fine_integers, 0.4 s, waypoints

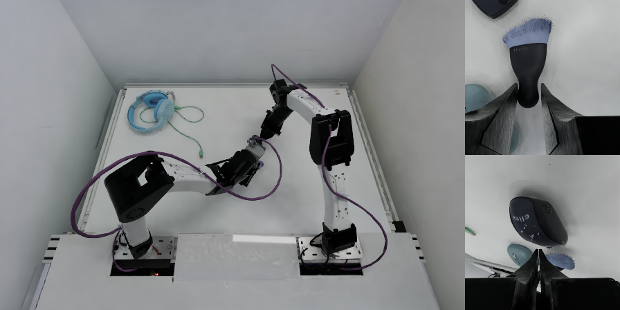R 410 -100 55, -4 38 -92, -42 -85 -33, 0. L 269 -45 45, 60 -47 -65, -63 -78 -1, 25. Camera -110 13 856, 49 0 -87, 0 -100 0
40967,-10006,5518,-26989,5792,1743,0,26868,-4515,4511,24804,-8755,11447,2520

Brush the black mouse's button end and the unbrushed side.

41274,-9738,5627,-26760,5842,1685,0,27271,-3737,4033,25177,-8823,11420,0
